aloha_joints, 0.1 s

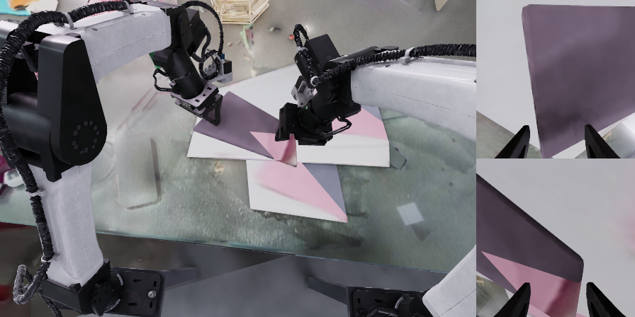R joints 26 115 77 -43 -16 26, 338 -67 29, 1 31 -95, 2 -95 -31, 54. L joints -14 132 103 -68 17 21, 389 130 27, -18 -26 -95, -54 -78 32, 54. Camera 71 9 556, 37 7 -93, 7 -100 -5
[-0.245, 2.305, 1.803, -1.183, 0.302, 0.375, 0.57, 0.447, 2.010, 1.340, -0.749, -0.272, 0.448, 0.58]

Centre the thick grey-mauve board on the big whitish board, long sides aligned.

[-0.271, 2.294, 1.790, -1.147, 0.297, 0.341, 0.59, 0.466, 2.027, 1.374, -0.762, -0.262, 0.470, 0.59]
